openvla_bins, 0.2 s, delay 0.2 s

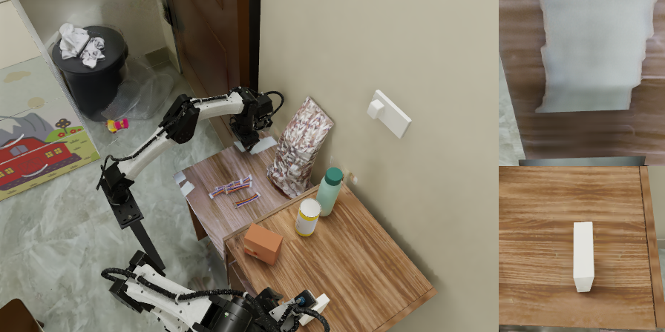R 93 327 840, 59 5 80, 55 70 -45, 94. L -18 -87 1524, -3 56 83, 51 73 -47, 61. Camera 1285, 0 -54 -84

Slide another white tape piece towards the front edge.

128 128 128 128 128 128 255 128 127 127 128 128 128 147
